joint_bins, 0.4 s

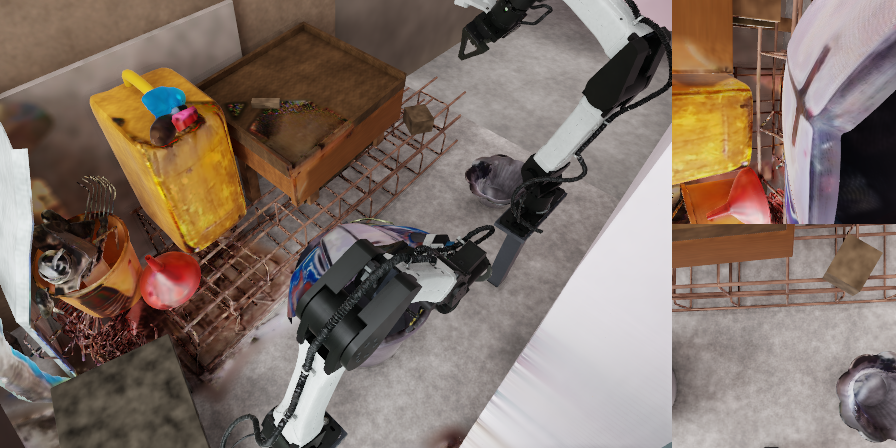R joints -13 78 98 -83 -6 -12, 279 -443 632, 46 1 -89, 2 -100 0, 94. L joints -93 111 67 -33 -59 4, 123 22 411, 85 -16 -50, -52 -9 -85, 64. Camera -176 461 1188, 44 -44 -78, -71 -71 0

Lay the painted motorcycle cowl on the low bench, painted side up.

128 128 128 128 128 128 255 124 139 121 149 119 132 171
